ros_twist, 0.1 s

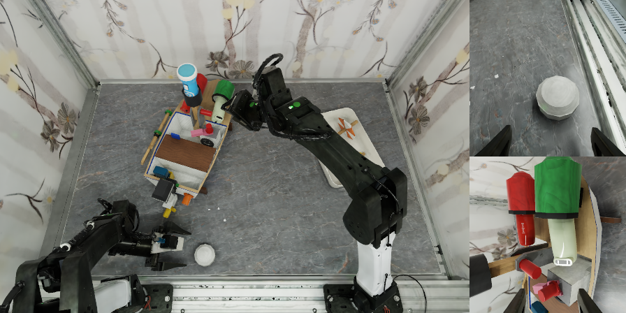R 469 46 204, 45 64 -63, -16 -64 -76, 47. L 123 178 47, -6 -85 -52, -99 10 -5, 79. Camera 2 36 858, 45 0 -89, 0 -100 0

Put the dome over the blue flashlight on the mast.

right_twist: {linear: {x: 0.000, y: 0.000, z: 0.000}, angular: {x: 0.00, y: 0.00, z: 0.00}}
right_gripper: {position: 0.047}
left_twist: {linear: {x: 0.000, y: 0.000, z: 0.000}, angular: {x: -0.01, y: 0.03, z: 0.02}}
left_gripper: {position: 0.081}
